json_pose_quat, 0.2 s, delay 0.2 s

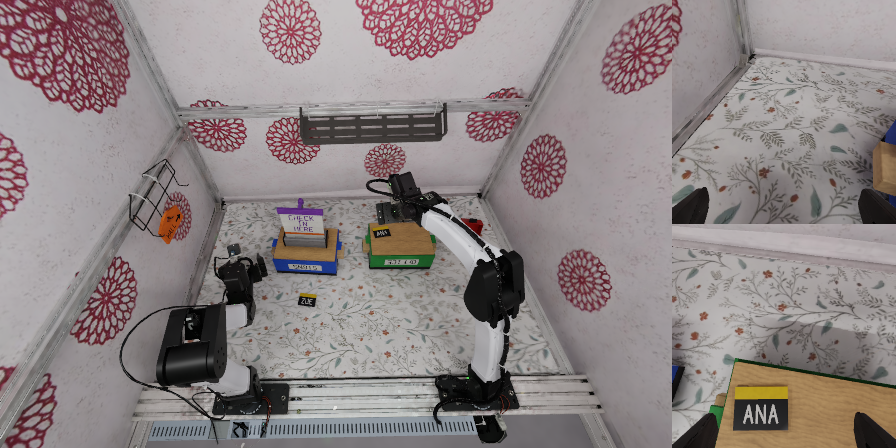R 500 -124 189, 62 10 -78, 14 -99 -2, 82. L 387 375 99, 91 25 -34, 27 -96 -1, 92. Camera -115 52 888, 64 1 -77, -2 -100 -3
{"right": {"position": [0.500, -0.124, 0.189], "rotation": [0.031, -0.941, -0.065, -0.329], "gripper": 0.082}, "left": {"position": [0.387, 0.375, 0.099], "rotation": [0.080, -0.811, -0.108, -0.569], "gripper": 0.092}}

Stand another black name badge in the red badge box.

{"right": {"position": [0.500, -0.102, 0.173], "rotation": [0.031, -0.961, -0.065, -0.267]}, "left": {"position": [0.387, 0.375, 0.100], "rotation": [0.080, -0.811, -0.109, -0.569]}}
